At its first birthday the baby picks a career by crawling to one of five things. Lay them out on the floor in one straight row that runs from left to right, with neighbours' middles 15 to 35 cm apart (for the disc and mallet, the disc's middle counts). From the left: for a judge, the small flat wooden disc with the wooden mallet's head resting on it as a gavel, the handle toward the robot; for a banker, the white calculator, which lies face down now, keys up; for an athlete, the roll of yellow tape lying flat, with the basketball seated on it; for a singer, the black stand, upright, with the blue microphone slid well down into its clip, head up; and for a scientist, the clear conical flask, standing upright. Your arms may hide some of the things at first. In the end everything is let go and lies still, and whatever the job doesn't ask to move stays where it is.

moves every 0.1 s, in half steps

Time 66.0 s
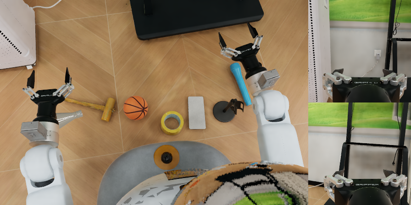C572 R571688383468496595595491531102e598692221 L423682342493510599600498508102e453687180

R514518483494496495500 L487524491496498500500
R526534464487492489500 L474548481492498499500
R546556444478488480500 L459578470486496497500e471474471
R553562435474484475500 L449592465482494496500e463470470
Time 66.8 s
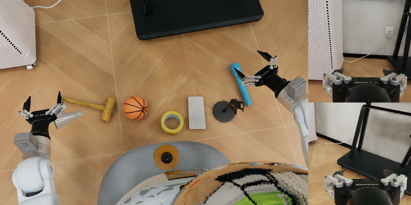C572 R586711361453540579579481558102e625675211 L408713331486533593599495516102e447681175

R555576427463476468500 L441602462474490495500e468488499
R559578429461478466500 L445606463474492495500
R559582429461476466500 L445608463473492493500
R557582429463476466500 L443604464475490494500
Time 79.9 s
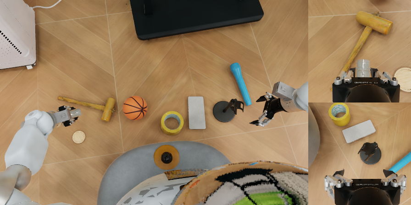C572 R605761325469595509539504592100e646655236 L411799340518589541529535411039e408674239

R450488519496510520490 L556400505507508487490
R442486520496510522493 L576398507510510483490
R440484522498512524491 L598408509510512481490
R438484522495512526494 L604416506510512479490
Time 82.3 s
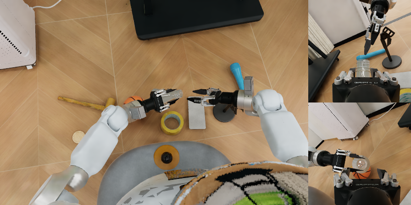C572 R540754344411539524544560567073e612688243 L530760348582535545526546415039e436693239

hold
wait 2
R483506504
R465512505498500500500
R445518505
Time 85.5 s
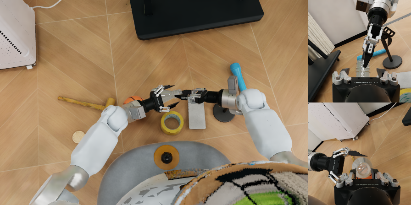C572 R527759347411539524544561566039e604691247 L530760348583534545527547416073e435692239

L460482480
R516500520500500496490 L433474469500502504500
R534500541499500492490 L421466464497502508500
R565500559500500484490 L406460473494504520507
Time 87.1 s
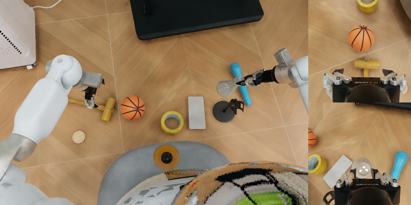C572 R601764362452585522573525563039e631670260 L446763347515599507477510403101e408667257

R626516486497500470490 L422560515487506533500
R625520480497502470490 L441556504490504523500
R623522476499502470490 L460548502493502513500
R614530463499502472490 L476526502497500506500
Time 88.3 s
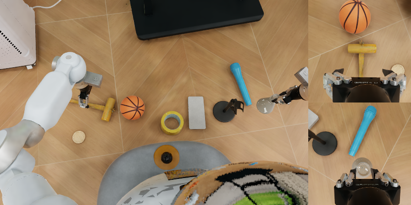C572 R641778347483597520578501562039e639663252 L436773348501600500474500403101e413666266

R506498503
R506498503
R506498501
R504498500
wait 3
R502510500
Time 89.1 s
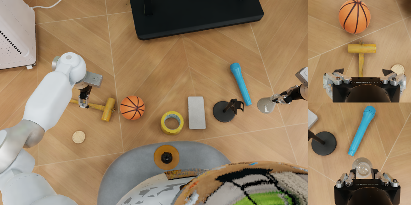C572 R642778347483596520578500562039e639664252 L436773348501600500474500403101e413666266

R502520500
R498530500
R494534499
R496526500
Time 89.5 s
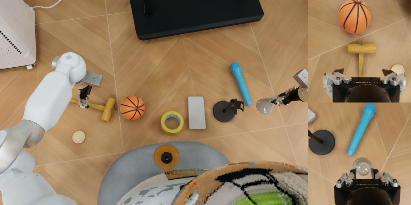C572 R642782347483596520578500562039e637665254 L436773348501600500474500403101e413666266

R498518498
R500510500500498498530
R500510498498498498530
R498510496498500500526
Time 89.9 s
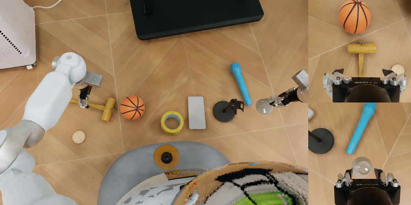C572 R643784347484597520578500563062e636666255 L436773348501600500474500403101e413666266

R494504499500500500510
R496502500
R494502497
R496502498
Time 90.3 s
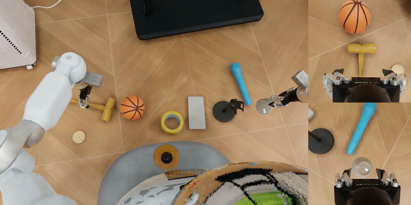C572 R642784347484597520578500563067e636666255 L436773348501600500474500403101e413666266

R496502498
hold
hold
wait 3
R504476496 L499520494508500499477
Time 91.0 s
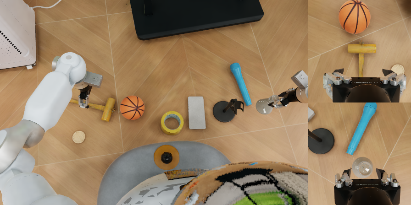C572 R642784347484597520578500563067e637666254 L436773349501600502474502403098e412666264

R509452491 L495540487517500496477
R515420489500500500519 L491560473518500496464
R513406487500500500519 L492562475520500496477
R509414493500498498530 L500554482517500496481
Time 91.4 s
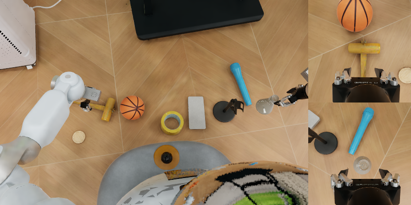C572 R644769345484597520579500562086e643659248 L435784346504599516474517405061e409669255

R504430496500496498520 L499546486512500497492
R498462498500498500513 L498524496506500499500
R502486498 L497510494
hold
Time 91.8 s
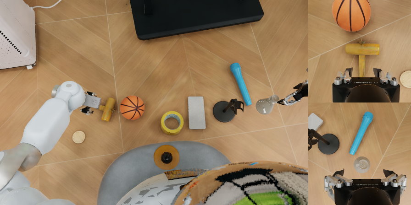C572 R644763344484597520578500562102e646654246 L435788345505598520475521406056e409671253

hold
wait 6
L501520506
L501540510
L503562510
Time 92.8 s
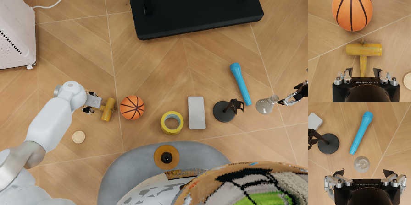C572 R644762344484597520578500562102e646654246 L435793347506598520474521406056e413673255

L499572510
L497568508
L493560507
L491546505
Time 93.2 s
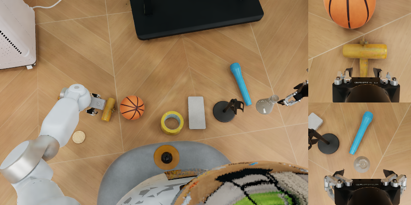C572 R644762344484597520578500562102e646654246 L436806349506598520474521406056e422677261

L494534503
L494518501500500500460
L496510502500500500460
L496504500500500500460
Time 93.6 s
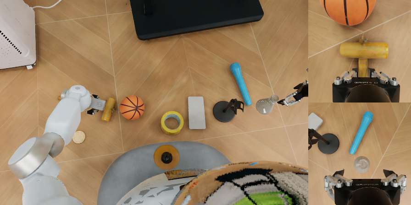C572 R644762344484597520578500562102e646654246 L435809349506598520475521406025e425678263

L500502500500500500473
L502500500500500500477
L502500500500500500477
L502480500502500498477
L502460500
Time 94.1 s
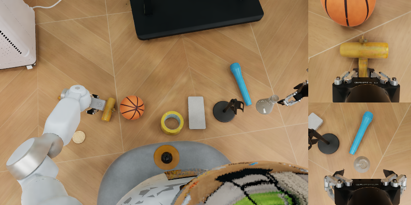C572 R644762344484597520578500562102e646654246 L435807349506598520475521406023e422677261

L498434498509496493490
L502418498515492485490
L501414488518480482490
L501416486518468480490
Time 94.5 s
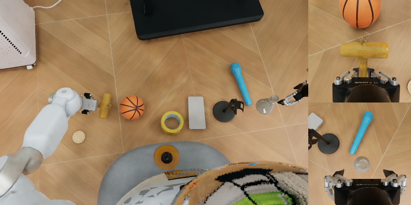C572 R644762344484597520578500562102e646654246 L433794348511595529485530406023e411673250

L506426480514460477490
L500434476512456479490
L495440469508454479490
L494444461504454478490
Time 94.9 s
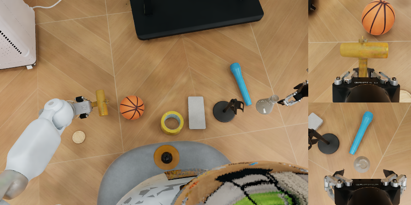C572 R644762344484597520578500562102e646654246 L432780342514590541524537410023e403670232

L486450456502452480490
L484454454500452480490
L483464448498454482490
L481470446496454483490e505498426
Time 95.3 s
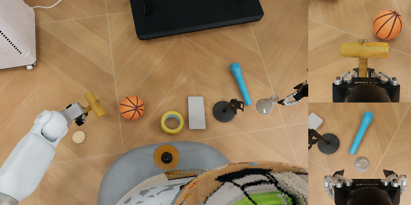C572 R644762344484597520578500562102e646654246 L428772332511589544558530425023e401668218

L482480440493454485490e513502431
L482486442491454485490
L480496442489454487490
L477504444489454489490
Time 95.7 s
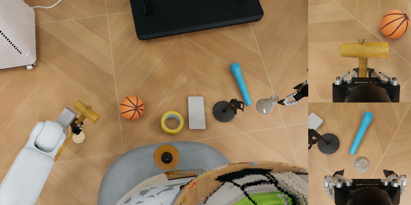C572 R644762344484597520578500562102e646654246 L424771320506591540583518448023e402668208

L481516444487454491490
L474524441482456496490e431418550
L477536444478454498490e454446556
L481542448478454500490
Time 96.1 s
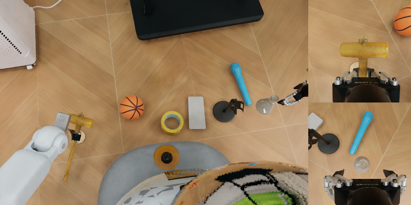C572 R644762344484597520578500562102e646654246 L420777309498596529597509478023e394658215

L484548460480456502490
L485552468480454502490
L488558475480454504490
L488560481481452508490
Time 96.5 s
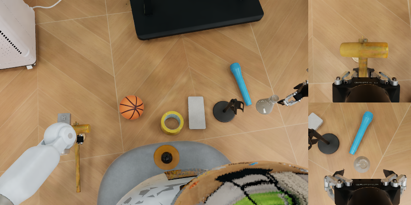C572 R644762344484597520578500562102e646654246 L417788301488599512599510511023e398664222

L491560487481460510490
L495558491483466508490e543548552
L490546499487478509490e529528555
L488538499489488511490
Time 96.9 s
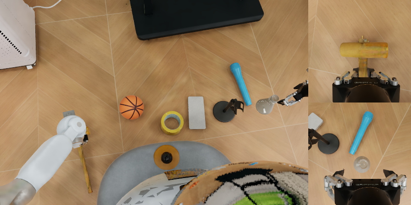C572 R644762344484597520578500562102e646654246 L417799300481598498594519529023e406674230

L492520499493496505490
L500506500e501498512
L494498499
L496498502
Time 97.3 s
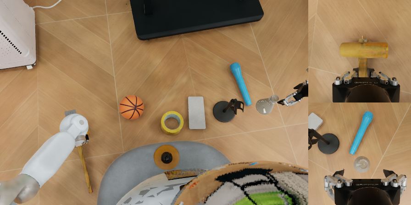C572 R644762344484597520578500562102e646654246 L417801299480598496593520530023e407675233

hold
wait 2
L498510502
L498520502
L500528498
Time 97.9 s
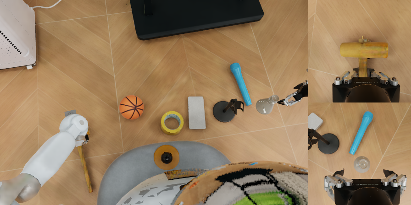C572 R644762344484597520578500562102e646654246 L416803300480598496593520530023e408675234

L500532498e499494532
L500526498e495488536
L492516499
L494510497500500502529
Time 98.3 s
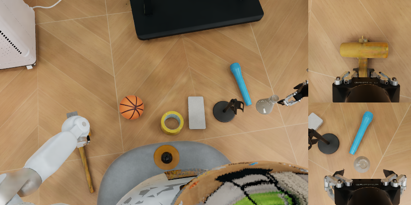C572 R644762344484597520578500562102e646654246 L416807300480598496593520530024e408674239

L498506498500500502529
L502504500500500500526e494490518
L502502498500500500509e492488517
L496500500
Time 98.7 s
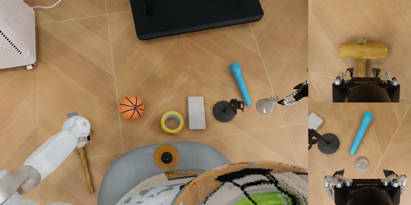C572 R644762344484597520578500562102e646654246 L416808300480598496593520530051e407673241

hold
hold
L500502496
hold
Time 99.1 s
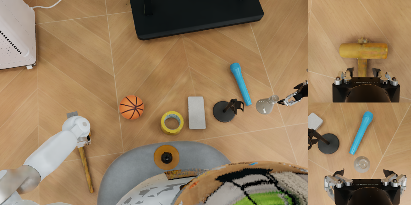C572 R644762344484597520578500562102e646654246 L416808300480598496593520530051e407673241

hold
hold
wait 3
R476486500502496500500 L506478501
R450470499502494500500 L510456503
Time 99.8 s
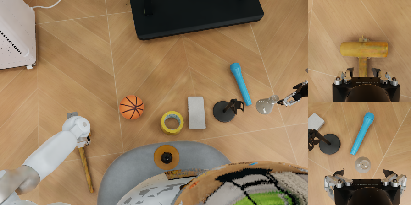C572 R641761344484597520577500563102e647654245 L416805299479598495593521531051e406671240

R414462498504488502496 L517432512502510498500
R394464498504482502500 L525422514502516496500e458450500
R374478496504478502493 L528424521507530495507e453440506
R368488497506476503495 L527430533509542493507
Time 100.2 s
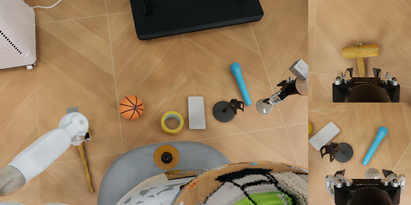C572 R621755344480596521570499572097e647653243 L420792302482598501597518517055e398663240

R360500494506474505494 L531446531507550491509
R360504494506474505500e487520515 L533456537509552491506
R360506496508476503494e482526520 L533466537509552489508e476448522
R360508496508476503500 L533472537509552489506e477446530
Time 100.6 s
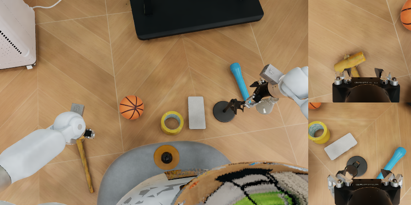C572 R598756343476595521558497581091e645657245 L426784309491599511598511486063e393654241

R356512494506476505494 L526474543511552493508
R361514499506476505500 L532478541509552493505
R361516501506476505494 L534482543509552491507
R361518499506476505500 L530484545509552491505e496464540
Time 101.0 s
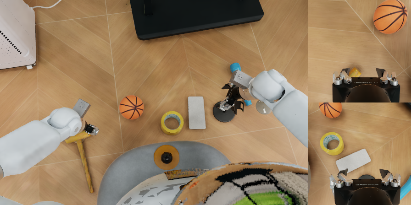C572 R568759342470593520542494591084e636667251 L434780318505598520584506446072e391647247

R360522496506476505500 L524488545509550493507e500466544
R362524497506474503500 L524490546509552493505
R363528499506474503500 L530496547509552491500
R365530499506476505500 L526498547509550493500
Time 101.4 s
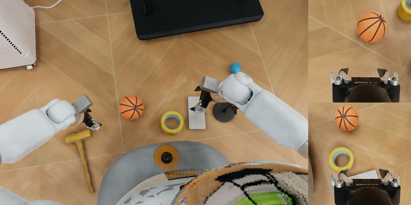C572 R544764341466592518528491596082e627674258 L440778326519596522562506422078e392643254

R369538499506476505500 L528502545509550493500
R371542500506476503500 L530504547511552493500
R377550502506478503500 L526512545511550493500
R379554502506478503500 L526516543509550493500
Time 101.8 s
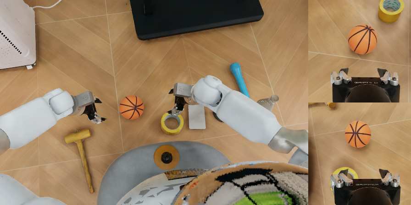C572 R516773340459590515510488599082e610683267 L449779335535592518525510404078e397644264

R401562502504484500500e409534523 L524524539509546495500
R415564504502488500500e410530517 L522530538509540495500e546538543
R441556502 L518534526504528496500e543538530
R461546504 L514532521502516498500
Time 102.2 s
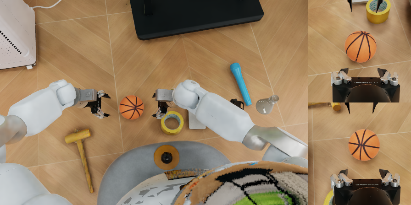C572 R501784341458590513503486599082e595688271 L455785342543590512500514401078e405650272

R483524506 L505520511502508500500
R494508501 L500508504
R500500504 L496502500
R500500504
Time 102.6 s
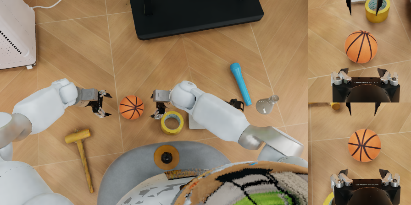C572 R499786341458590513503487599082e593688271 L455786343543590512497514401078e407652274

R500500504
R500500504
hold
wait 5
R487520507 L512520505
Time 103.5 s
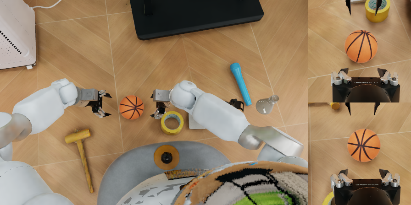C572 R499787342458590514503486599082e591688272 L455787343543590512497514401078e409653274

R475538512 L521540510
R465558513 L535558513
R462568514 L535566515
R467566511 L531562513
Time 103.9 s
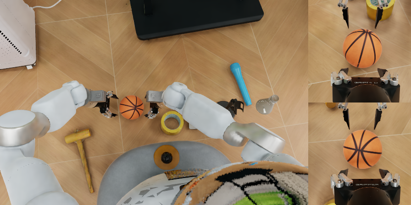C572 R491797344457589514502486599082e580689275 L462798345543590511496514401078e418660278

R471558507 L529554509
R480538504 L521534508
R484520500e472490521 L520516504
R488506501e490490519 L514502503
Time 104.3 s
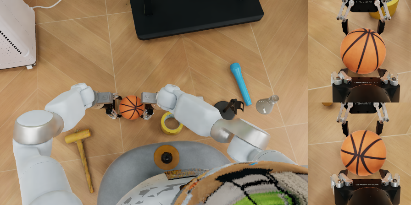C572 R487804345458590514503486599082e571688278 L466804346542590512497514401078e426666279

R490498501 L514496501
R492496499 L514496501
R494498499 L510496501
R494498499 L510496503
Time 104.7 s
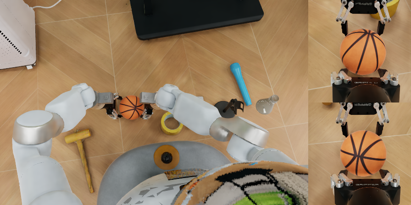C572 R486804345459590514503486599082e570687279 L467804346542590512497514401078e426666279

R494498499 L510496503
R494498499 L508496503
R496498500 L508496503
R496498498 L508496503
R496498498 L508498501
L506498501
L506498501
L506500501
L504500500
hold
